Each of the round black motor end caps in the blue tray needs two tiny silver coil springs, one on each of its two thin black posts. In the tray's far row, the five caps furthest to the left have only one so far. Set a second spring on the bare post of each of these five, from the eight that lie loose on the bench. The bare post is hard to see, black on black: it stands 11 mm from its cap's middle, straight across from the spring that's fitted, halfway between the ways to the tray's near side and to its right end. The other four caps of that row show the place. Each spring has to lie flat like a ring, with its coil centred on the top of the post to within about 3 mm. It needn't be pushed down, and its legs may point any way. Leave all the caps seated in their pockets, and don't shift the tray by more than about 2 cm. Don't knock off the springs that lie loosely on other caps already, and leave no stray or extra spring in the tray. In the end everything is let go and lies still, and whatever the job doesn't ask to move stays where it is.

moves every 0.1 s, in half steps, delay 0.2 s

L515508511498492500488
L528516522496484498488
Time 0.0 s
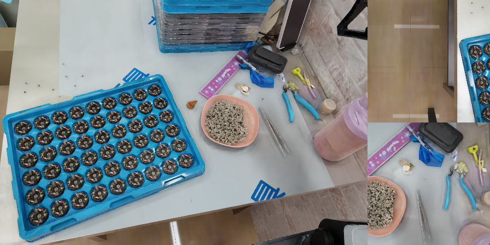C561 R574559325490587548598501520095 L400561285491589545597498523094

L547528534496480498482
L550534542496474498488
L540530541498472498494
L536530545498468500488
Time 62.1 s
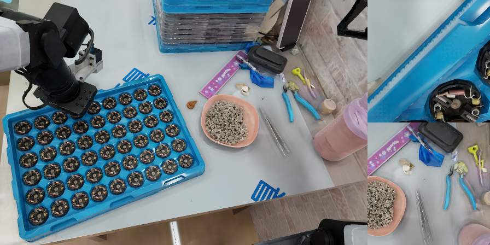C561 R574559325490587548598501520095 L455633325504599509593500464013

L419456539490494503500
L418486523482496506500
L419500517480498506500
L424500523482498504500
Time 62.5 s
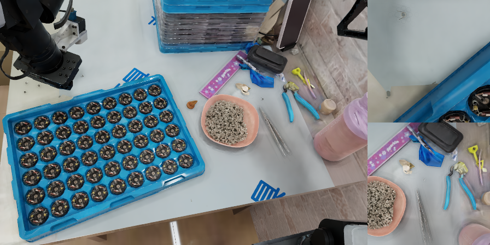C561 R574559325490587548598501520095 L446623334504599512595500469013

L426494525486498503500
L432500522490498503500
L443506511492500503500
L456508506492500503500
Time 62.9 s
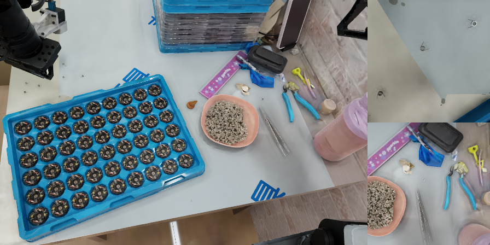C561 R574559325490587548598501520095 L434624341502600507596500472013

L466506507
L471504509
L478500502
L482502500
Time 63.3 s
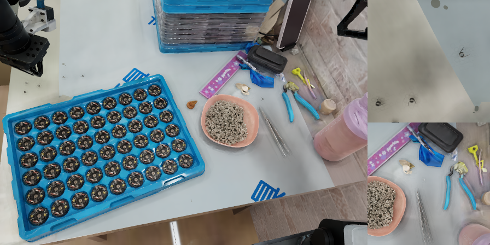C561 R574559325490587548598501520095 L428626343501600504596500473013

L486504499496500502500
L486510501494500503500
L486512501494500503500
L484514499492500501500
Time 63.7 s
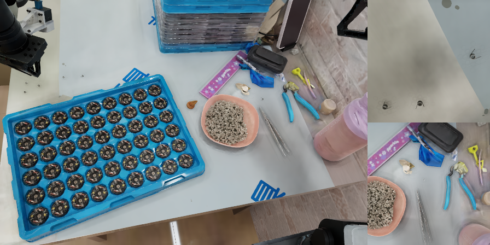C561 R574559325490587548598501520095 L427627344501600503596500473013

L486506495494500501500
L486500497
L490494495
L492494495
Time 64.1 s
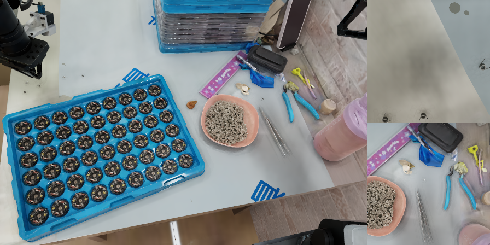C561 R574559325490587548598501520095 L426630344501600501596499473013

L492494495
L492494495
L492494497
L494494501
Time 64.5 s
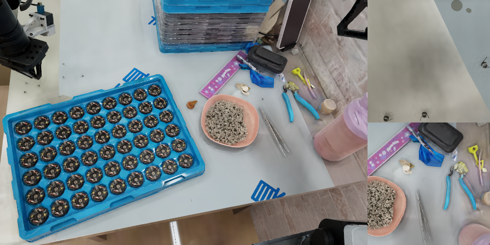C561 R574559325490587548598501520095 L426631344501600500596499473013

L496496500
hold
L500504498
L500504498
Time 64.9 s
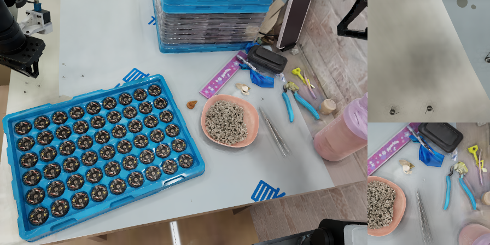C561 R574559325490587548598501520095 L425629344501600501596499473013

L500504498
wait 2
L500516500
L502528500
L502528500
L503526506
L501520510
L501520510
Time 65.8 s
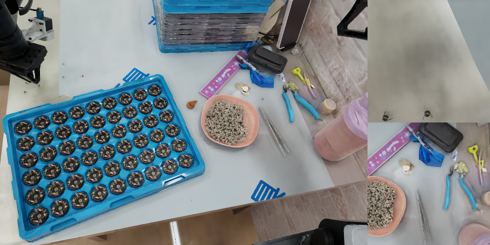C561 R574559325490587548598501520095 L425633343501600498596499473013

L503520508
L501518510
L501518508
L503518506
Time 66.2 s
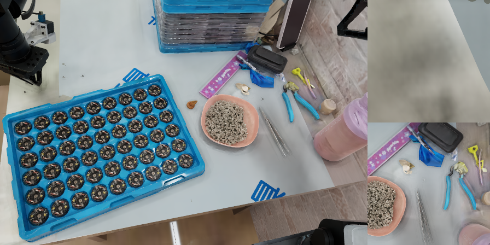C561 R574559325490587548598501520095 L425635343501600499596499473013

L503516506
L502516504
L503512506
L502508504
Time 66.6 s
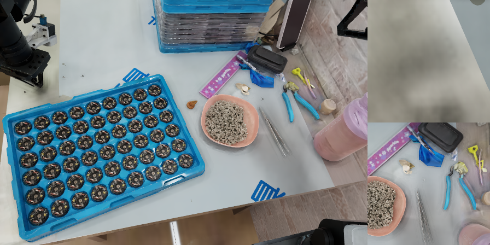C561 R574559325490587548598501520095 L425637343501600499596499473013

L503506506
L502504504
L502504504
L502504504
